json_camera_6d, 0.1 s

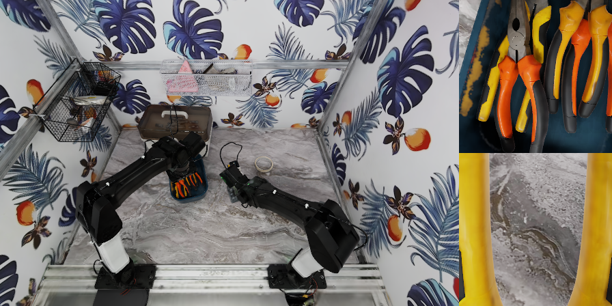R 44 150 872, -3 10 99, 96 -28 6, 38. L -191 82 840, -19 32 93, 85 -43 32, 47. Camera 882, 0 -62 -79
{"right": {"position": [0.044, 0.150, 0.872], "rotation": [-0.285, -0.954, 0.091, 0.958, -0.281, 0.056], "gripper": 0.038}, "left": {"position": [-0.191, 0.082, 0.840], "rotation": [-0.497, -0.847, 0.188, 0.846, -0.425, 0.321], "gripper": 0.047}}

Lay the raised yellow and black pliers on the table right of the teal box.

{"right": {"position": [0.053, 0.160, 0.888], "rotation": [-0.143, -0.937, 0.317, 0.990, -0.133, 0.053], "gripper": 0.000}, "left": {"position": [-0.198, 0.087, 0.842], "rotation": [-0.487, -0.857, 0.170, 0.841, -0.407, 0.357], "gripper": 0.047}}
